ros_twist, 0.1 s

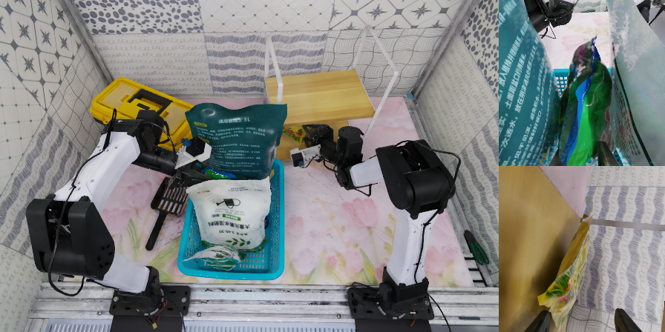R 491 -129 87, 80 54 -25, 19 17 97, 56. L 250 143 215, -6 -86 -50, -100 7 0, 26. Camera -127 25 842, 55 3 -84, 2 -100 -3

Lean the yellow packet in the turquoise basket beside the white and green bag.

right_twist: {linear: {x: -0.002, y: 0.003, z: -0.006}, angular: {x: 0.00, y: 0.00, z: 0.00}}
right_gripper: {position: 0.056}
left_twist: {linear: {x: 0.000, y: 0.000, z: 0.000}, angular: {x: 0.00, y: 0.00, z: 0.00}}
left_gripper: {position: 0.022}
